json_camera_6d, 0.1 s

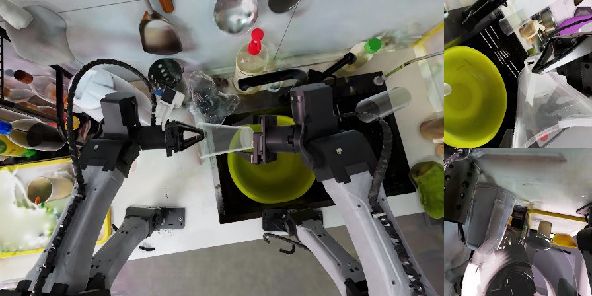R 38 -23 483, -79 -3 62, 3 100 8, 63. L -50 -34 493, 96 -8 27, 28 35 -89, 12. Camera 873, -2 -13 -99
{"right": {"position": [0.038, -0.023, 0.483], "rotation": [0.615, -0.083, 0.784, 0.026, 0.996, 0.085], "gripper": 0.063}, "left": {"position": [-0.050, -0.034, 0.493], "rotation": [0.024, -0.932, -0.360, 0.277, 0.353, -0.894], "gripper": 0.012}}

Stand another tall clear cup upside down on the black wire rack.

{"right": {"position": [0.040, -0.022, 0.488], "rotation": [0.631, -0.067, 0.773, 0.022, 0.997, 0.069], "gripper": 0.023}, "left": {"position": [-0.050, -0.034, 0.493], "rotation": [0.033, -0.928, -0.370, 0.274, 0.365, -0.890], "gripper": 0.030}}
